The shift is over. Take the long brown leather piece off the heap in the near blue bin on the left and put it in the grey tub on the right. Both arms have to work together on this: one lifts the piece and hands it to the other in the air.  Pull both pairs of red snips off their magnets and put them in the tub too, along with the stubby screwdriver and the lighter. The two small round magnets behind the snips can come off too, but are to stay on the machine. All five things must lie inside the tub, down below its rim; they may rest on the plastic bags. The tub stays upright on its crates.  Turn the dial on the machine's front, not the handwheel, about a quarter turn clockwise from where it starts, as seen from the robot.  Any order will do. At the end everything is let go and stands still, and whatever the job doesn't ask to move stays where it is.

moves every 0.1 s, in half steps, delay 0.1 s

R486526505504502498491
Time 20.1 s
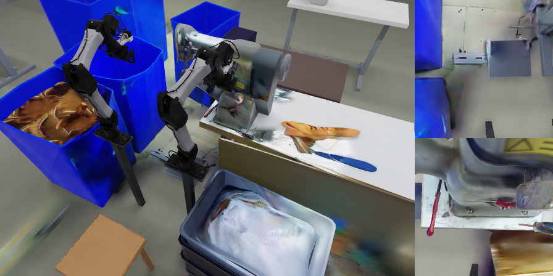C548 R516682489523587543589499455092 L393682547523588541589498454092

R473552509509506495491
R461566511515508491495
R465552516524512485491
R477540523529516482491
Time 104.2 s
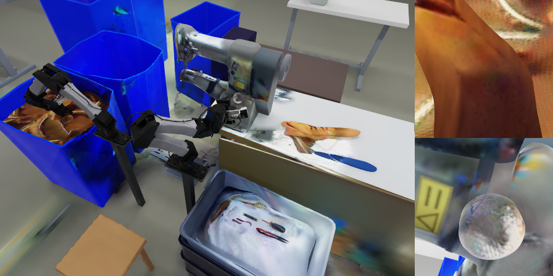C548 R527702485543511589525594476079 L284764543526578556581514443064

R474506485480494510500 L562378495495496484490
R473512486477492513500 L572380495494496485490
R469516484476492515500 L584386492493498482490
R467512480476494515500 L597384492493500482490
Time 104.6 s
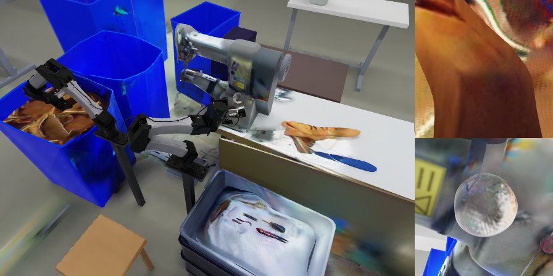C548 R524702483541521589523592468079 L289753544526578556581514442064

R472506484481494511500 L584394492495500484490
R468510486481494511500 L591400489494500485490
R467512487477494513500 L601408487494500485490
R464508488476494512500 L619410486493502482490
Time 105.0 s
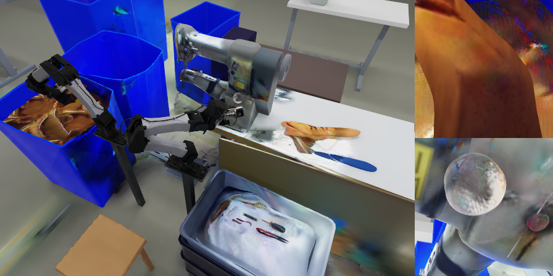C548 R520703481538531587520589460079 L297744546528579555579514440063

R471504488480494510500 L601416487494502485490
R472508491480496510500 L602422485495504486490
R469514491477496510500 L607432482494504485490
R466510492474496511500 L623436481494506485490
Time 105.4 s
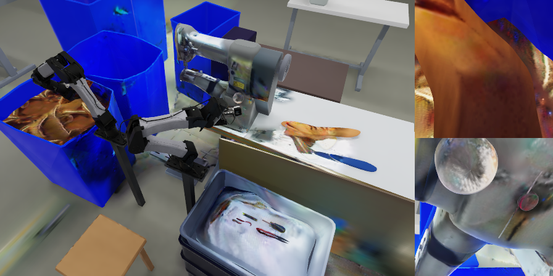C548 R516703480534540585518586453079 L308739547531579554576513436063

R475506491478498509500 L606438483494504485490
R476508492478500509500 L605440482494504488490
R473512492478500509500 L607446479494504488490
R469510494475500509500 L621448477494506488490
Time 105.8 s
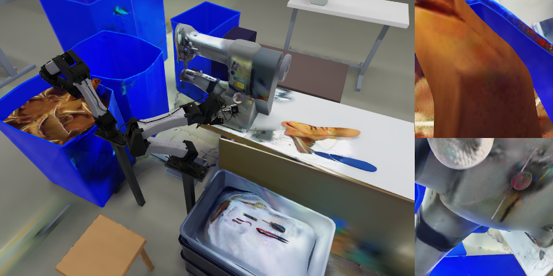C548 R511704480530548582518582445079 L321735547535579551572512432063

R479506491480502507500 L600450478496504489490
R480506493478502509500 L595450477495506491490
R480510493477504510500 L599454473495506491490
R475512496473502512500 L616456471493510490490
